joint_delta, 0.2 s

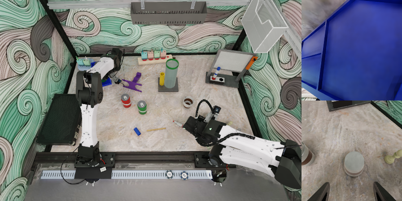R joints 53 51 25 -57 50 81, 177 -280 93, 67 -38 -64, -50 -87 -1, 65. L joints -10 135 111 -51 -48 109, 517 343 81, 29 71 -65, -93 38 0, 52. Camera -157 2 876, 51 2 -86, 0 -100 -2

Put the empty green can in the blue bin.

R407469454663467323501 L500497497500500500515
